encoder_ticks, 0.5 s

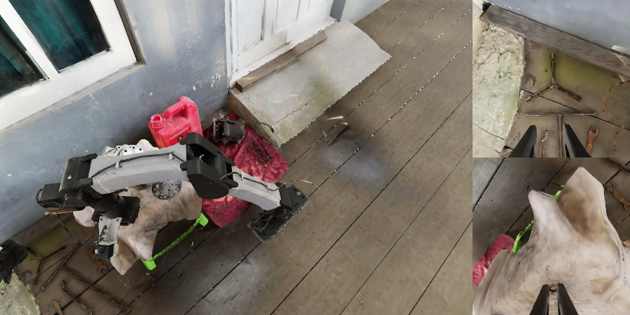R joints 56 130 126 -87 1 -79, 242 60 331, -1 -2 -100, 70 71 -2, 10. L joints 11 120 66 -7 -4 -8, 448 408 181, 45 17 -88, 35 -94 -1, 29. Camera -120 -17 1014, 39 -34 -85, -66 -75 -1
2683,3524,3478,1061,2055,1144,10,2175,3418,2803,1969,2000,1955,29

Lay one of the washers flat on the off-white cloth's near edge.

2672,3548,3478,1091,2055,1134,5,2175,3418,2803,1969,2000,1955,30
